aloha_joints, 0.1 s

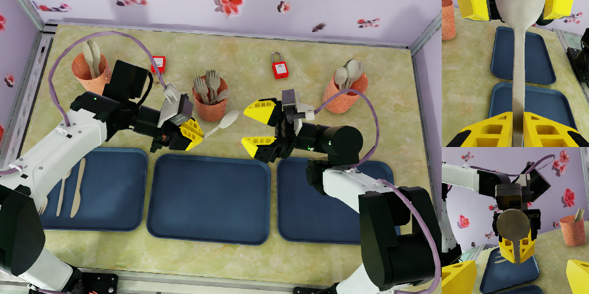R joints 14 106 46 84 -73 38, 339 -69 241, 7 99 12, 96 -3 -27, 72. L joints -20 103 76 -35 65 45, 325 38 196, -10 -92 -37, -97 1 24, 8. Camera 57 -23 879, 34 1 -94, 7 -100 1
[-0.345, 1.794, 1.329, -0.613, 1.142, 0.787, 0.08, 0.243, 1.850, 0.802, 1.464, -1.268, 0.671, 0.77]

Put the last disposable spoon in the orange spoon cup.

[-0.345, 1.794, 1.318, -0.617, 1.136, 0.785, 0.00, 0.243, 1.845, 0.800, 1.454, -1.269, 0.666, 0.77]
